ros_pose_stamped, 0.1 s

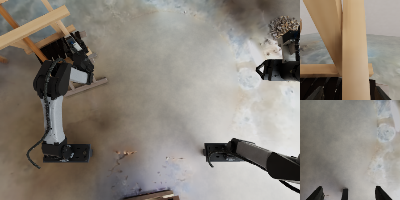R 276 -423 616, 50 1 -87, 0 -100 -1, 66. L 568 412 380, 81 58 7, 58 -81 -2, 65. Camera 0 -2 1138, 30 -1 -95, 0 -100 1
right_pose: {position: {x: 0.2757, y: -0.4230, z: 0.6158}, orientation: {x: -0.966, y: 0.003, z: -0.258, w: 0.004}}
right_gripper: {position: 0.0655}
left_pose: {position: {x: 0.5681, y: 0.4117, z: 0.3799}, orientation: {x: -0.651, y: -0.200, z: -0.695, w: 0.231}}
left_gripper: {position: 0.0649}

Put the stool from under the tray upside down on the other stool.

right_pose: {position: {x: 0.2759, y: -0.4230, z: 0.6159}, orientation: {x: -0.966, y: 0.003, z: -0.258, w: 0.004}}
right_gripper: {position: 0.0657}
left_pose: {position: {x: 0.5724, y: 0.4102, z: 0.3766}, orientation: {x: -0.665, y: -0.188, z: -0.683, w: 0.236}}
left_gripper: {position: 0.0654}
